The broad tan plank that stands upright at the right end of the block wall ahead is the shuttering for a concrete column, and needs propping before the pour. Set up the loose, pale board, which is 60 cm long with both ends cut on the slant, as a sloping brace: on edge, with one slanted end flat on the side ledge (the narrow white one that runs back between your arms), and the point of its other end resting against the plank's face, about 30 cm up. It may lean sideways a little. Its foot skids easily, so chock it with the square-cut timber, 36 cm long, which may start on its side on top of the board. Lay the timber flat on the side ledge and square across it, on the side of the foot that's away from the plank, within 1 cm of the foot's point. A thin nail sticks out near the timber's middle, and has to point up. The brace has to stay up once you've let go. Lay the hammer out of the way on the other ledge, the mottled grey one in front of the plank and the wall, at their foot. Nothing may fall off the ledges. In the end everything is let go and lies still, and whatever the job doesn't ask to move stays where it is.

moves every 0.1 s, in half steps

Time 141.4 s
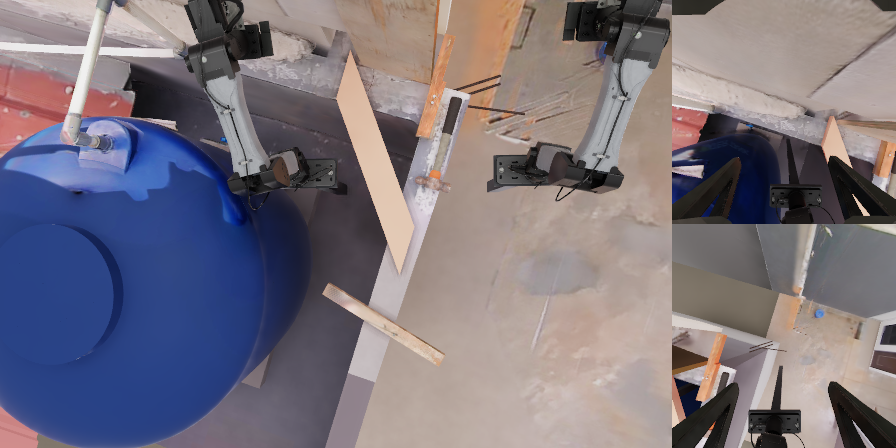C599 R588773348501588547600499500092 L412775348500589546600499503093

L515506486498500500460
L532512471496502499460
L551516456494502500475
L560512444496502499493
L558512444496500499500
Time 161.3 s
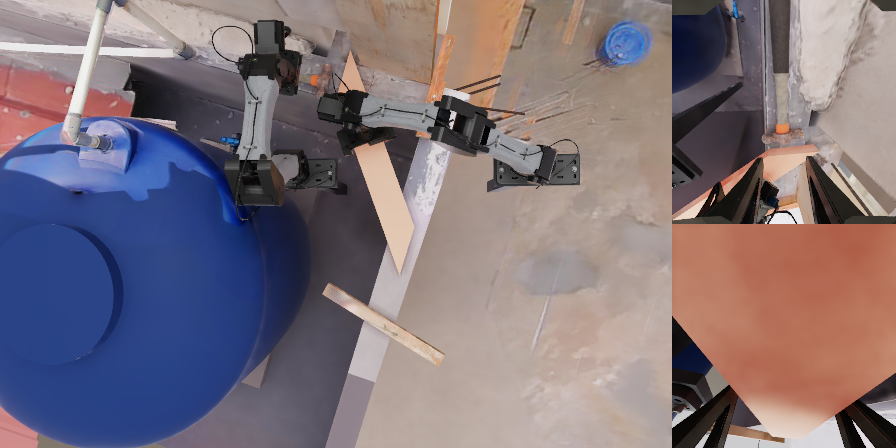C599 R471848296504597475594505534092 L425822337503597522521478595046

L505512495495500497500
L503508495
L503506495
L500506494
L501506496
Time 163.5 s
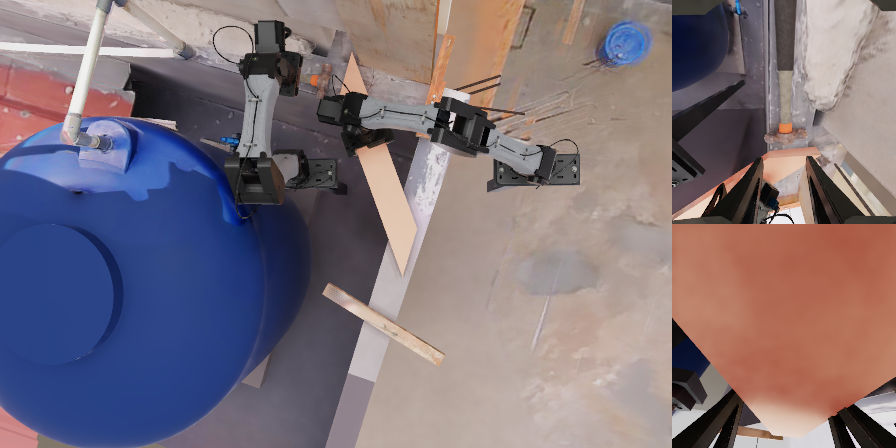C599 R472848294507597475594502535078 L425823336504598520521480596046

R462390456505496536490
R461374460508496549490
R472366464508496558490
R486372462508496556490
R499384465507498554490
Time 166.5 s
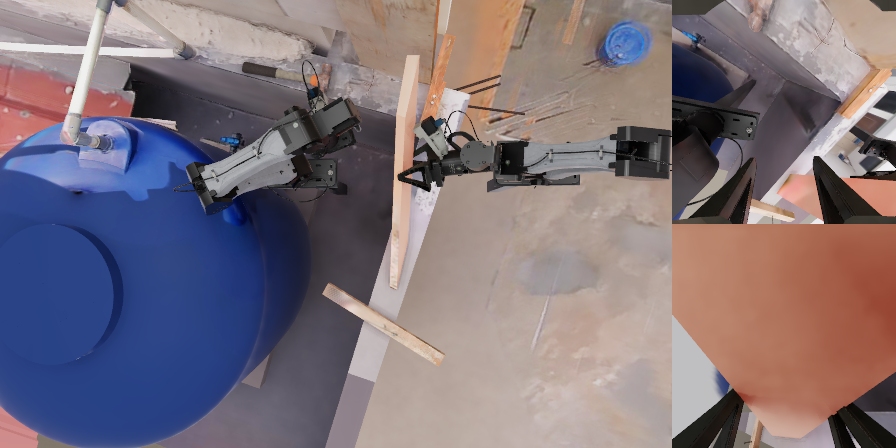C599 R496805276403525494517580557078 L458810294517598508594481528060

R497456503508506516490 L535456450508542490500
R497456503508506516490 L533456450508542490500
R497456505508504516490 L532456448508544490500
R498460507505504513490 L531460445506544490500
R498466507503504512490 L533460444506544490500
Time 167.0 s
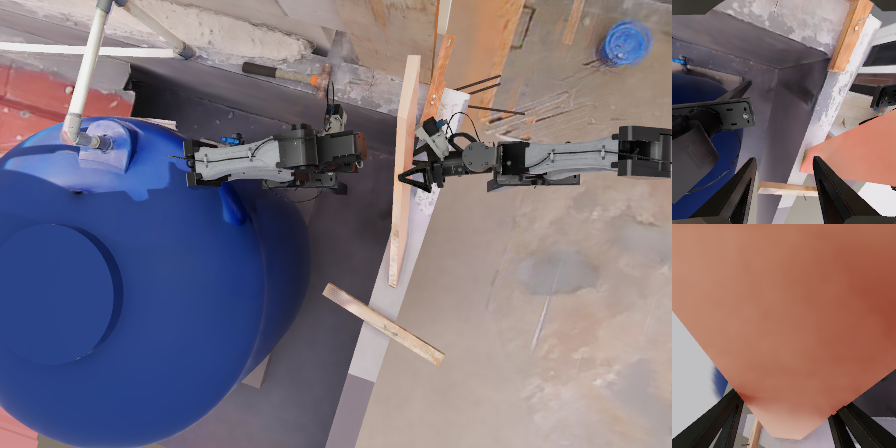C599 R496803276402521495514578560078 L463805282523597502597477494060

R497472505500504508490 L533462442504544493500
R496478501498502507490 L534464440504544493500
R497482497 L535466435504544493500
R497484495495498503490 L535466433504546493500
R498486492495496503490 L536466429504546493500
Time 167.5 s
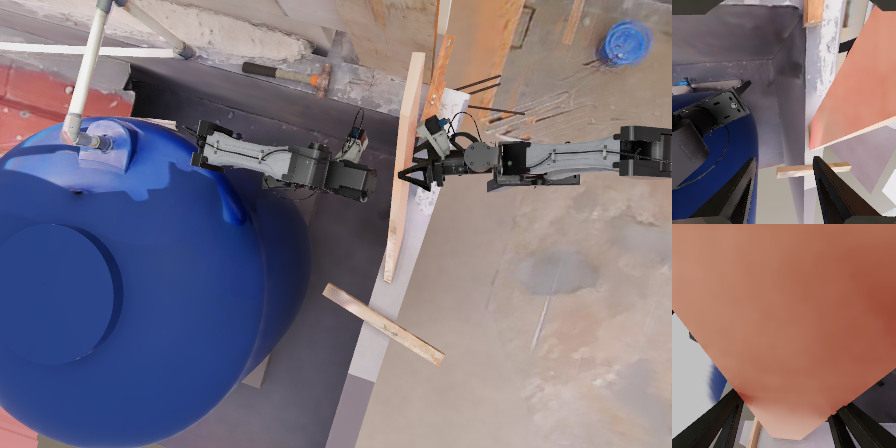C599 R496801277402519498514578561078 L469801268521598495590478463060

R498486492495496503490 L539468424504548491500
R496488493 L540472420504550491500
R497490495 L543474417504550491500
R497490495 L532476440502536491500
R497490495 L534480438501536489500
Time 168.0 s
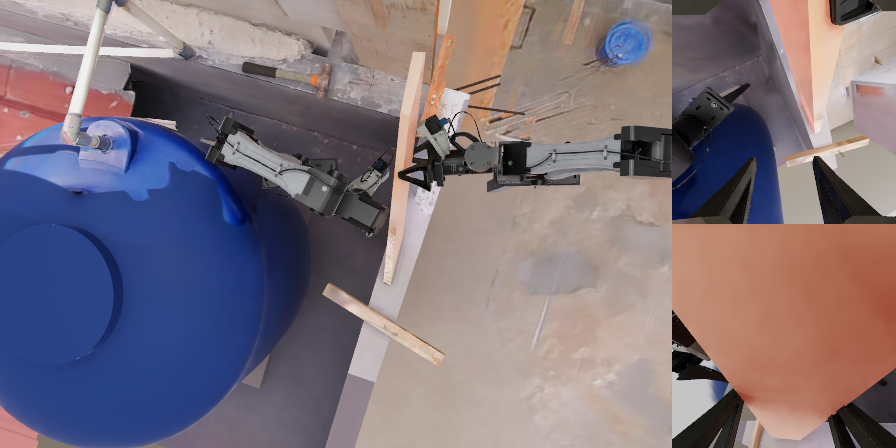C599 R496801277402519498514579560078 L474800254518598491576480438060

R497492497 L535480427501538489500
R497494497 L534482432501534489500
R500498498 L534488430502536491500
L534488423502538491500
L535488425499536490500
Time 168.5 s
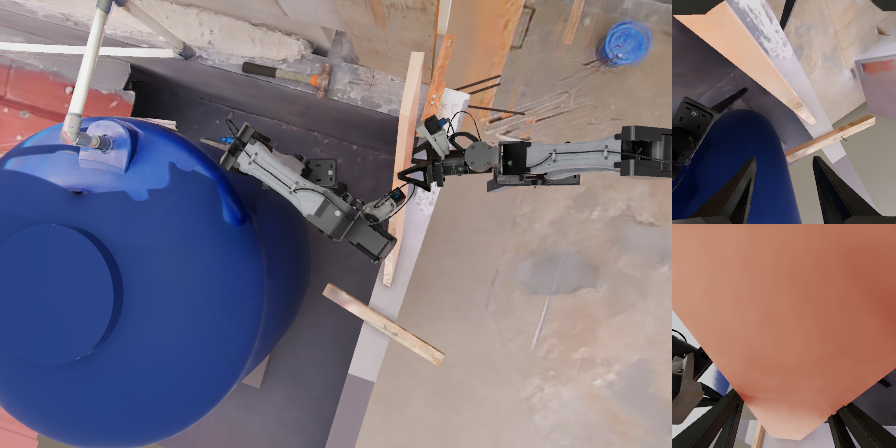C599 R495800276402518497512579560078 L480800240517598489560481422060

L534494421500538492500
L533496417500540492500
L532496416500538492500
L530502414500538492500
L531504410500540492500
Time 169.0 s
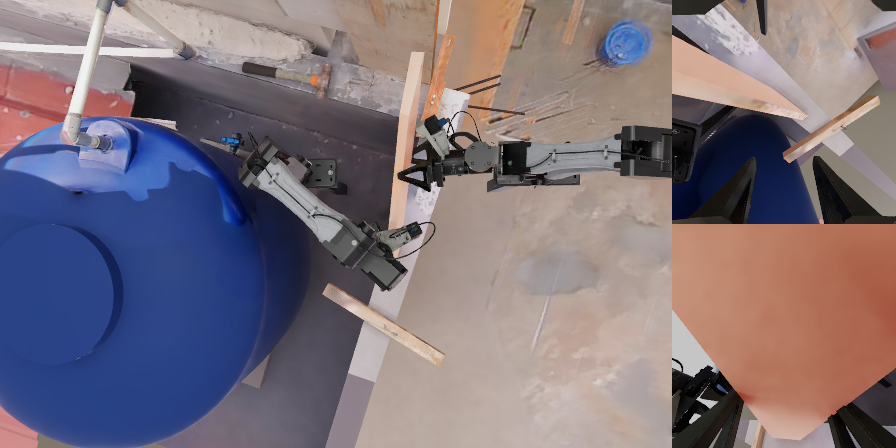C599 R495800276402518497512579560078 L485803226515598487541482410060

L531506412500538492500
L531512412500540492500
L531516410498540492500
L530516408498540492500
L528520406500540494500
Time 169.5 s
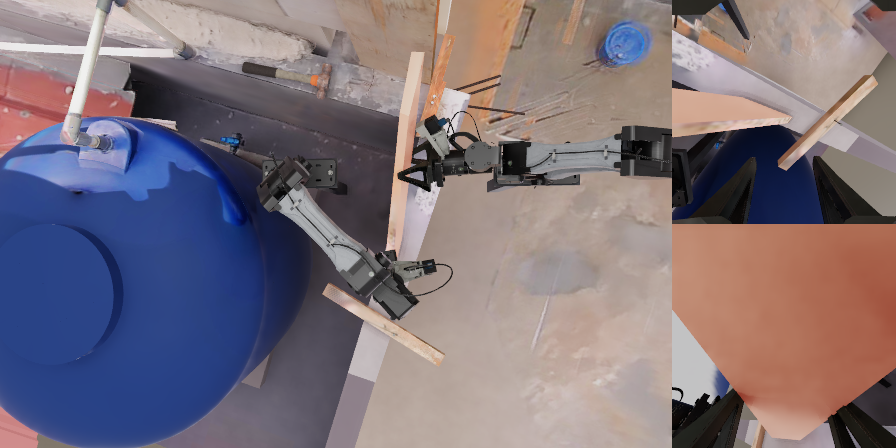C599 R495800276402518497512579560078 L491809211513598487520484403060

L527522404499542494500
L526524407498542492500
L524528407498542492500
L522528406498542492500
L520528408498542492500
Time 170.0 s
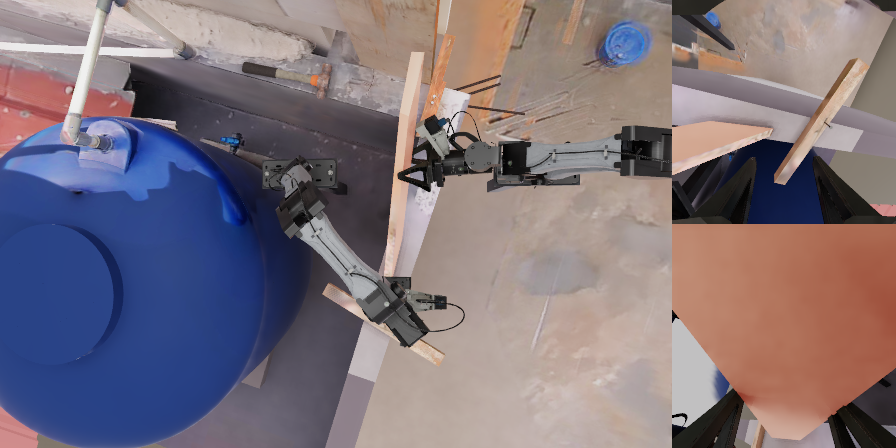C599 R495800276402518497512579560078 L497817196511598486496486401060

L518530407496542493500
L517532403496544491500
L512530408496542491500
L505528412496540491500
L502522419496538493500
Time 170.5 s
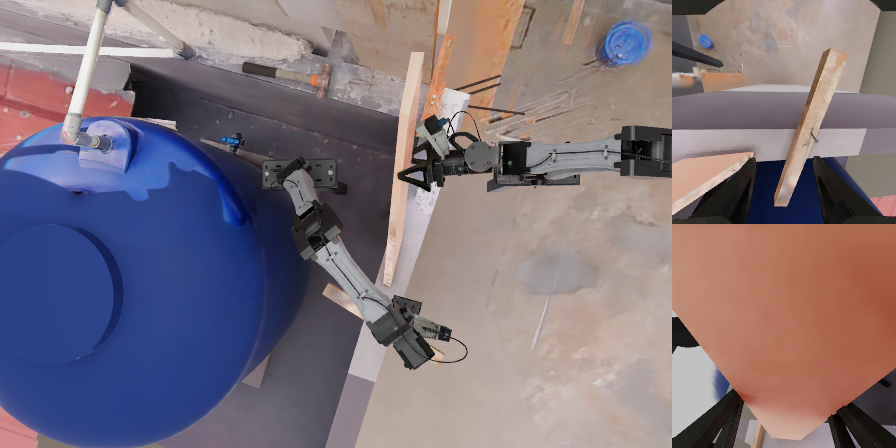C599 R495800276402518497512579560078 L500825182510598484473488404060

L501516423494534491500
L499514432496530493500
L496508450497522495500
L494506452495520495500
L491504457495518495500
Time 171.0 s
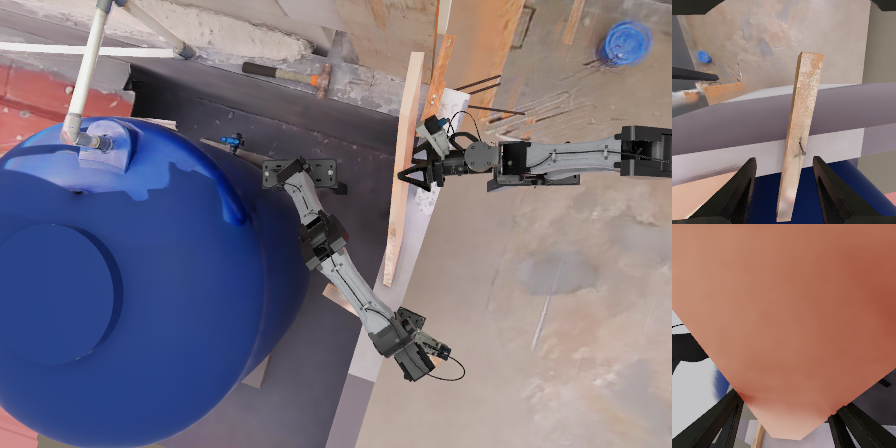C599 R495800276402518497512579560078 L501828175510598483460488409060

L491504455495518495500
L491506455495518497500
L493506454495516497500
L491506457495516497500
L488506460497516497500
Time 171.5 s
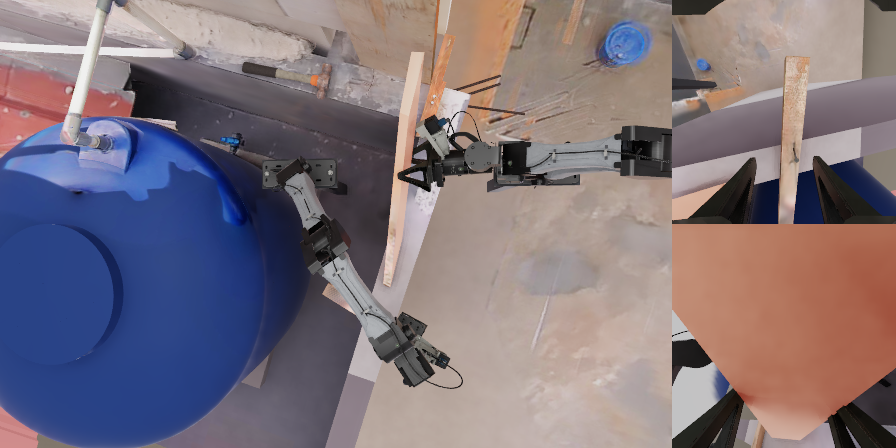C599 R495800276402518497512579560078 L501830171510598481454488412060

L487504464497512497500
L488502470497510497500
L491500473498508499500
L494500475498506499500
L494500475495506497500
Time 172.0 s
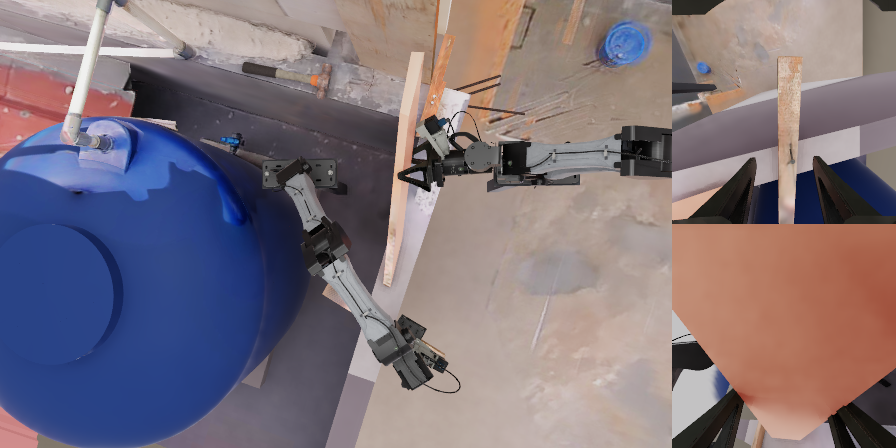C599 R495800276402518497512579560078 L500830169510598481451488414060

L492500477495504497500
L493502481
L493502489
L499502494
L503502495
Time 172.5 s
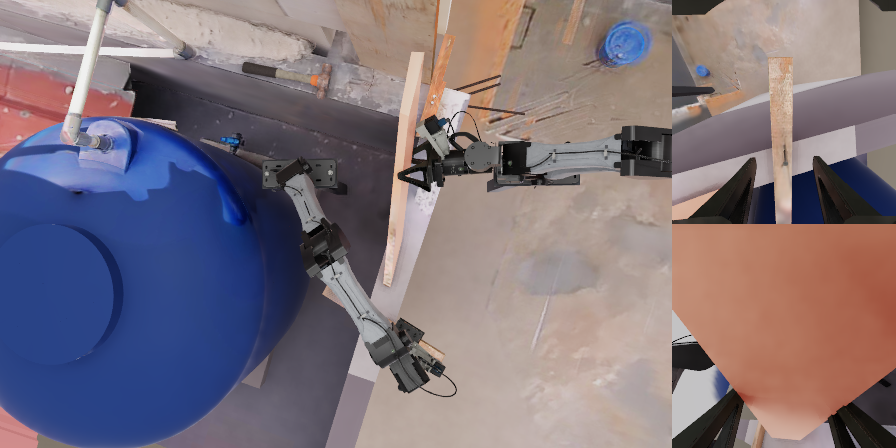C599 R495800276402518497512579560078 L499830167510597479450487415060

L501500498
hold
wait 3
R501508504
R502514508
R504522509
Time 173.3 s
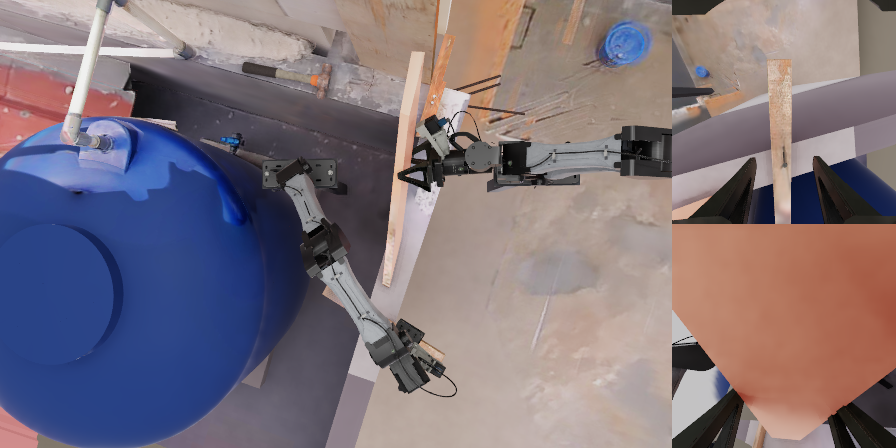C599 R495798276401516496511579560078 L499830166511597479449487415060

R506532509
R509546510499500494490
R509558510499500490490
R511566512499498488490
R513564511499498488490
